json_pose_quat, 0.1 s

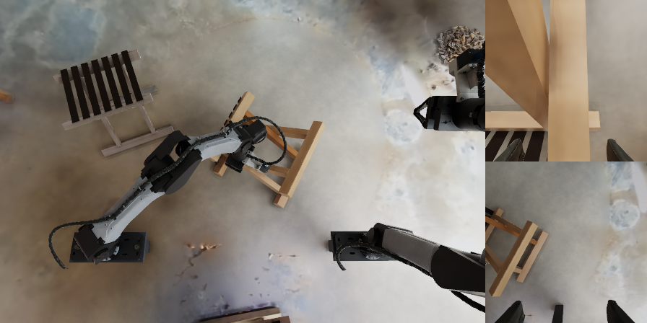R 276 -423 616, 50 1 -87, 0 -100 -1, 65. L 310 -6 152, -2 -4 -100, -88 48 -1, 66. Camera 0 -2 1138, 30 -1 -95, 0 -100 1
{"right": {"position": [0.276, -0.423, 0.616], "rotation": [0.004, -0.966, 0.003, -0.258], "gripper": 0.065}, "left": {"position": [0.310, -0.006, 0.152], "rotation": [0.017, 0.510, -0.860, 0.013], "gripper": 0.066}}

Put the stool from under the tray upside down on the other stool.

{"right": {"gripper": 0.066}, "left": {"gripper": 0.025}}
